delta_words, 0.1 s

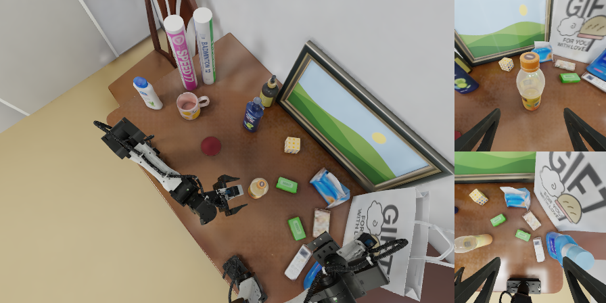R 311 762 -77, 36 88 31, 65 1 -76, 94. L 49 913 107, 89 38 26, 27 2 -96, 94. Camera 1083, 0 96 28, 100 0 0

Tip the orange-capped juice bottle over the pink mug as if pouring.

L right 45 down 3 away 4 tipnear 2 cw 2 tipright 1
